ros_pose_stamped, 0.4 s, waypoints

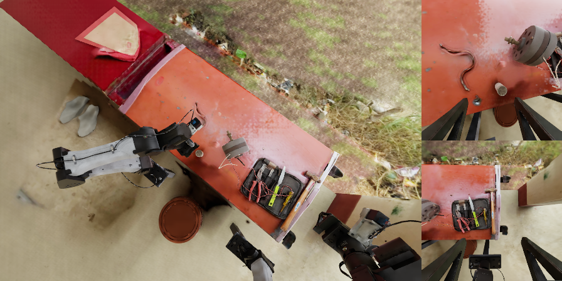R 269 -354 312, 47 -1 -88, 0 -100 1, 92. L 221 197 152, 49 -18 -85, -19 -98 9, 77. Camera 124 16 894, 19 15 -97, 63 -78 0
right_pose: {position: {x: 0.2691, y: -0.3540, z: 0.3121}, orientation: {x: 0.970, y: 0.002, z: 0.243, w: 0.004}}
right_gripper: {position: 0.0922}
left_pose: {position: {x: 0.2209, y: 0.1967, z: 0.1518}, orientation: {x: 0.959, y: -0.080, z: 0.264, w: 0.072}}
left_gripper: {position: 0.0766}

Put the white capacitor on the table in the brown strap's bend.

left_pose: {position: {x: 0.2065, y: 0.1512, z: 0.0654}, orientation: {x: 0.964, y: -0.079, z: 0.248, w: 0.058}}
left_gripper: {position: 0.0762}
